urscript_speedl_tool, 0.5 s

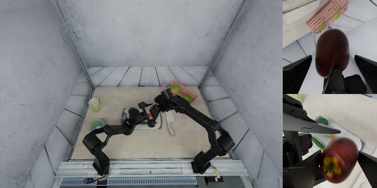R 99 704 467, -48 79 37, 76 17 63, 62. L 90 708 461, 80 10 59, -43 -59 68, 86. Camera 902, 0 76 66, 100 1 0

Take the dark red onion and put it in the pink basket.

speedl(in_tool([0.014, 0.121, -0.018, -0.17, 0.00, 0.46]), a=5) # right
rq_move(90) # right
speedl(in_tool([-0.011, 0.009, -0.147, 0.00, 0.00, 0.00]), a=5) # left
rq_move(0) # left
